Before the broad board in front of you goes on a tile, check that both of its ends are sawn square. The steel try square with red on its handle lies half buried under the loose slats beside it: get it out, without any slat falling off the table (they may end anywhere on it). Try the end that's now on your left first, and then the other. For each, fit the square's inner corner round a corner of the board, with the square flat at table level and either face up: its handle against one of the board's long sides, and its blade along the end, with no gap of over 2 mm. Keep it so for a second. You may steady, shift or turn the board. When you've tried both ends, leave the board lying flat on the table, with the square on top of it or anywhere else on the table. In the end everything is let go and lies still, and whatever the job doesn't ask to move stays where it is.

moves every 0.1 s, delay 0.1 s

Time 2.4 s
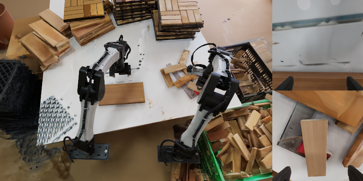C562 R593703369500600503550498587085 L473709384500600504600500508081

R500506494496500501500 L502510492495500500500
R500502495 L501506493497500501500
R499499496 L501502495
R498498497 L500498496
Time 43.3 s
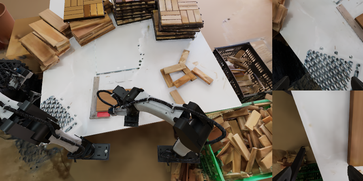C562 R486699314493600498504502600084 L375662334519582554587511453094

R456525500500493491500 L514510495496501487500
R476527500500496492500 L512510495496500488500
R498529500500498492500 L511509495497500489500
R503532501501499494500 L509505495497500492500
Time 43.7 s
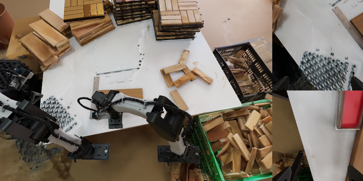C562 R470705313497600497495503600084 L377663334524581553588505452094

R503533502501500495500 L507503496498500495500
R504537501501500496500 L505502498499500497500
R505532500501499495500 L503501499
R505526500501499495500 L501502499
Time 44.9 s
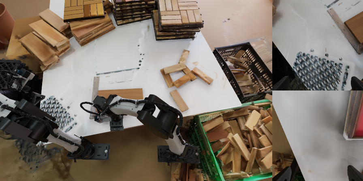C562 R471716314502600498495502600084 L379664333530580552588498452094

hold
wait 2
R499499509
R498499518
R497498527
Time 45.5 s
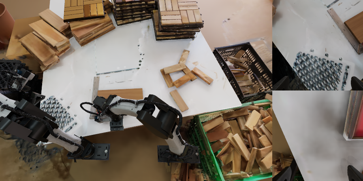C562 R471717314502600498495502600084 L379664333530580552588498452094

R495495534
R498493534
R501493530
R494495519499497499500
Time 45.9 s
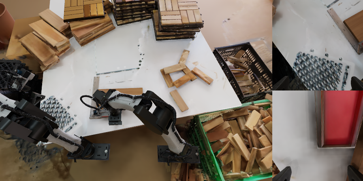C562 R468717322500600498497502600084 L379664333530580552588498452094

R486495511
R475495505
R468494503
R462494502
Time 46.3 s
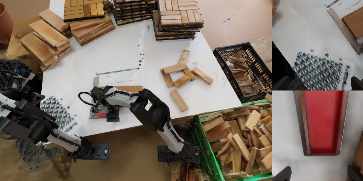C562 R462717326501600498495502600084 L379664333529580552588499452094

R462494500
R466495499
R470496498499502497500
R476496497498502496500
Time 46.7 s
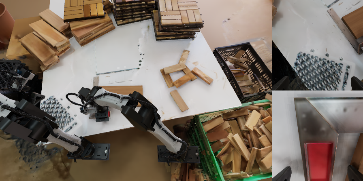C562 R446717326498600500493500600084 L379664333529580552588499452094

R481496496498502496500
R494501496498502495500
R504506496498501495500
R510510496497501495500
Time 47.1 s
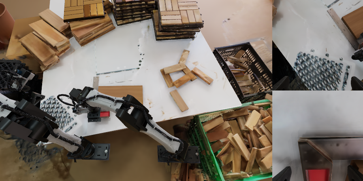C562 R440717326498600500494500600084 L379664333529580552588499452094

R509512498498501496500
R508512497498501496500
R507510498498501496500
R505508499498500497460
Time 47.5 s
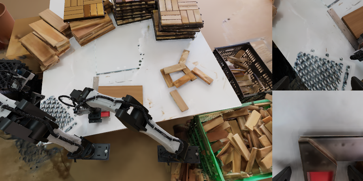C562 R441719325499600499494501600084 L379664333529580552588499452094

R505508500499500498460
R504508500499500498460
R504508500499500498460
R505508500499500498460
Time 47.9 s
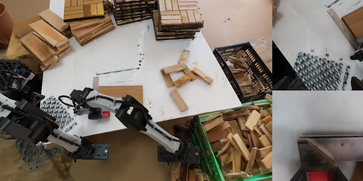C562 R441719325499600499494501600042 L379664333529580552588499452094

R505509500499500498460
R504508500499500498460
R505508500
R505508500
R504508500
R505508500
R504508500
R504508500
R504508500
R504508500
R502497498
R499487496
R497474494
R496461493
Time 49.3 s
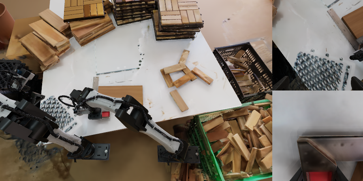C562 R440718325500600499495501600042 L379664333529580552588499452094

R499449493
R501440494
R512447501499510499490
R523459507498520497490
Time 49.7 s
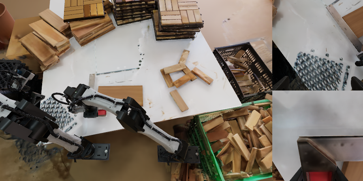C562 R437705325498600500495500600042 L379664333529580552588499452094

R535475513497531496490
R538478520498538498490
R540478527500544500490
R533467532504546505490
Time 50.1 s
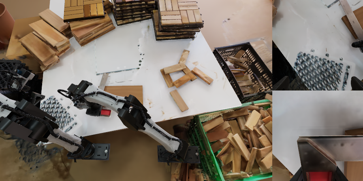C562 R447709327509599494521504598042 L379664333529580552588499452094

R523459534508546509490
R519457533509546510490
R520460532509546509490
R523465532508546508490
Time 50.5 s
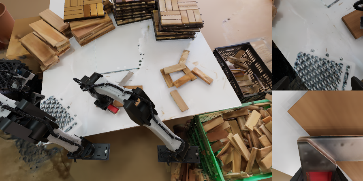C562 R459708337508599493566500575042 L379664333529580552588499452094

R525468532507546507490
R525468532507547507490
R525467532507547507490
R525466531507547506490
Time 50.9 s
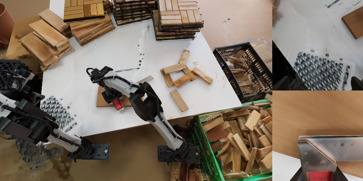C562 R468710346507599493592497539042 L379664333529580552588499452094

R525466531508546506490
R525466530508546506490
R526467529507546505490
R527466530507546505490
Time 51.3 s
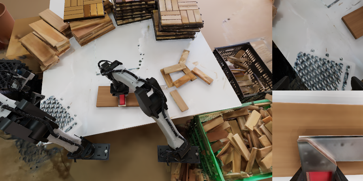C562 R476710353505600493600495501042 L379664333529580552588499452094

R527467530507546505490
R528467531507546505490
R527467531507546504490
R526468531507547504490
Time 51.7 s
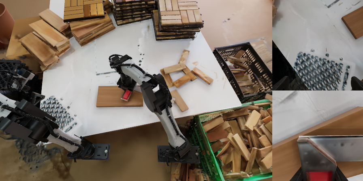C562 R486710361504600493590493457042 L379664333529580552588499452094

R525469532508547504490
R527472530506546503490
R529476529505546502490
R529479529504546502490
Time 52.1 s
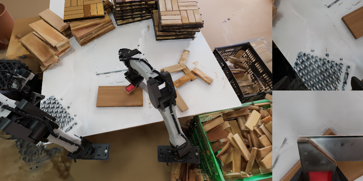C562 R495706372500600498558499418042 L379664333529580552588499452094

R532485526501547501490
R533489522499547500490
R528493514498538500490
R521494507498529500490
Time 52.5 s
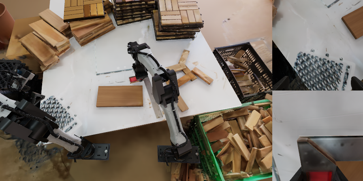C562 R503707382499600501522502402042 L379664333529580552588499452094

R513497499498518500490
R507499498498510500490
R504503497499505500490
R503507498499503500490
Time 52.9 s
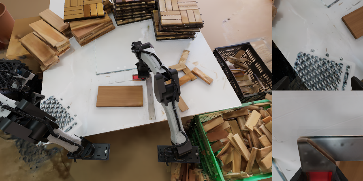C562 R506709383499600500504500400042 L379664333529580552588499452094

R503504498
R502497502
R501492503
R501491502
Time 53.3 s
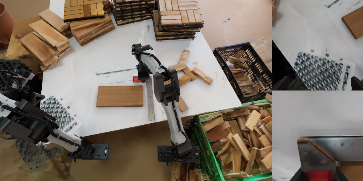C562 R507712382500600498503498400042 L379664333529580552588499452094

R502491501
R502491501
R501491501
R501491500
R501491500
R501492501
R501492500
R501492500
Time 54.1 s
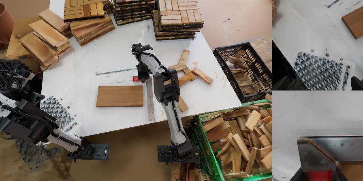C562 R507712383500600499502499400042 L379664333529580552588499452094

R501494499
R501494499
R500494499
R500496499
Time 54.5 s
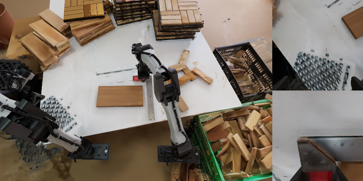C562 R507711383500600499502499400042 L379664333529580552588499452094

R500496499
R500496500
R499496500
R499496500
R499497500
R499497501
R499497501
R499497500
R499497500
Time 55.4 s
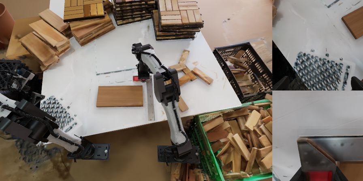C562 R507711382500600499502499400042 L379664333529580552588499452094

hold
hold
R500502500
R500502499
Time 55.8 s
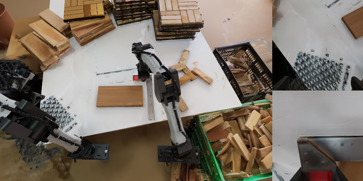C562 R507710383499600500502500400042 L379664333529580552588499452094

R500502499
R500502499
R500502500
R500502500
R503509500
R505515500
R505521500
R504525502
R501523507503500501490
R499523509504499502490
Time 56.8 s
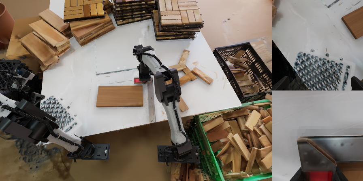C562 R509715380501600496501496400042 L379664333529580552588499452094

R498517509504499502490
R498513508503499501490
R498510507503499501490
R499509506
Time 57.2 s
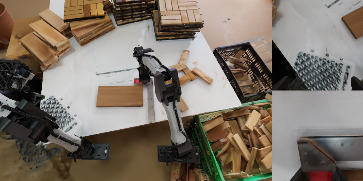C562 R509717381500600497501497400042 L379664333529580552588499452094

R499509506502499500515
R499509505502499500515
R500509504501499500514
R500508503
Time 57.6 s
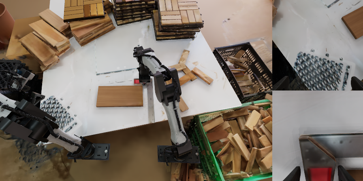C562 R508717382499600499501499400056 L379664333529580552588499452094

R501508501
R501508499
R501498498
R501488498
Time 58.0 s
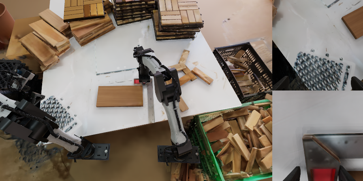C562 R508718383499600500501500400056 L379664333529580552588499452094

R501480498
R501473498
R509477499498490499500
R516483501498481499500
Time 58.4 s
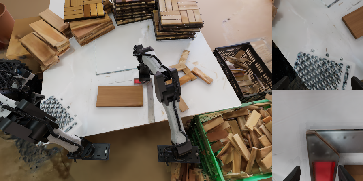C562 R508715384498600501502502400056 L379664333529580552588499452094

R523489502498472499500
R527492503497466499500
R526492504498462499500
R524493505498460499500
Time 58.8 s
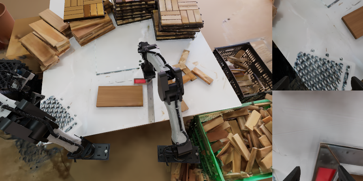C562 R515712387498600502525502403056 L379664333529580552588499452094

R522497503497459498500
R522500503496458498500
R516511500495467498488
R512523497494475498488
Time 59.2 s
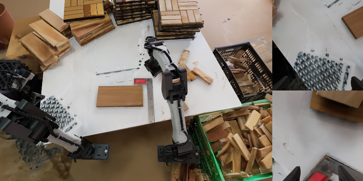C562 R523709392497600505562505421051 L379664333529580552588499452094

R505531493493485498493
R501534493494491499500
R500529495496495499500
R499523498497497500500
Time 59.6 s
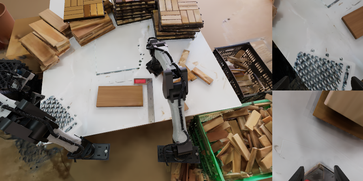C562 R525714390498600500570501429044 L379664333529580552588499452094

R493516497
R487512494
R482511489
R480506488
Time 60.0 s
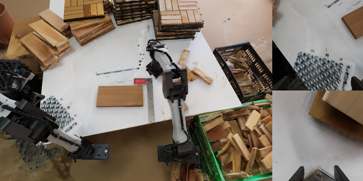C562 R525717388499600498571500430044 L379664333529580552588499452094

R476501488
R476496489
R477495488
R478495487
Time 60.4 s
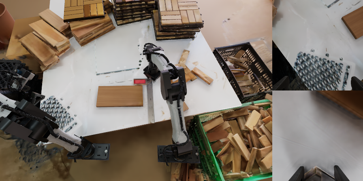C562 R520719385499600498572499431044 L379664333529580552588499452094

R478494488
R478495489
R479495491
R479495492
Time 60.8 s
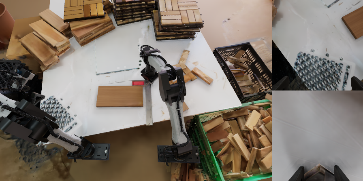C562 R517719382499600498572499430044 L379664333529580552588499452094

R478495491
R478494491
R482495492
R486497493
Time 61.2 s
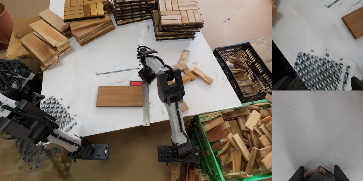C562 R513719381500600499572500430044 L379664333529580552588499452094

R489497493
R489496493
R489497493
R489496493
R489497493
R489497494
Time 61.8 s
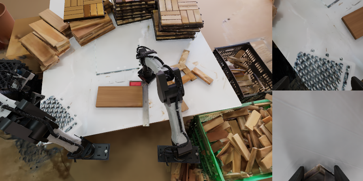C562 R512719380500600500571500430044 L379664333529580552588499452094

R491497495
R494497496
R498497498
R500498499
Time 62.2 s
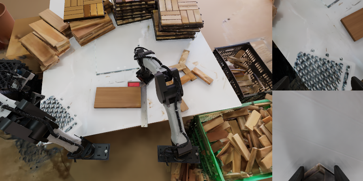C562 R510718379500600500571500430044 L379664333529580552588499452094

R501498499
R501498499
R501498499
R501498499
R501498499
R502498499
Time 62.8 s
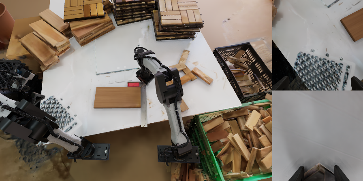C562 R509718379499600499571500430044 L379664333529580552588499452094

R502498500
R502498500
R502498500
R508495505
R513491511
R515480514500500499526
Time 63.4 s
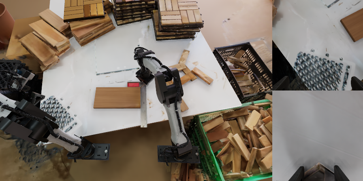C562 R509717379497600498571500430044 L379664333529580552588499452094

R517472517501499498526
R517467514501499497514
R516466507499498496500
R514474503497498495500
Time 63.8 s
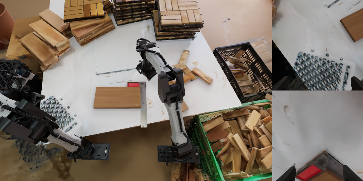C562 R510704384494600502570505429070 L379664333529580552588499452094

R513482501496498495500
R513502500495499494500
R513519499493499494500
R512529500493499494500
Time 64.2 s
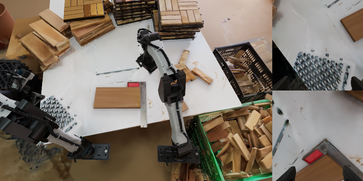C562 R511690383494600503571506430070 L379664333529580552588499452094

R510528505495499495500
R509525508497499495500
R509524509498499496500
R508522508498499496500
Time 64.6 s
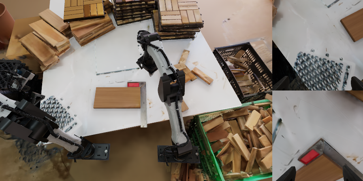C562 R512693383495600500571503430070 L379664333529580552588499452094

R507515506500499496500
R504507506502499497500
R502501505503500498500
R501500505
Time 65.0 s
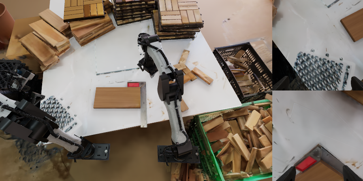C562 R514697383498600497572499430070 L379664333529580552588499452094

R500500504
R499500502
hold
hold
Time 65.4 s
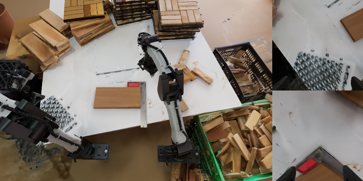C562 R514698385499600499572500430070 L379664333529580552588499452094

hold
R499498499
R500498499
R500498499
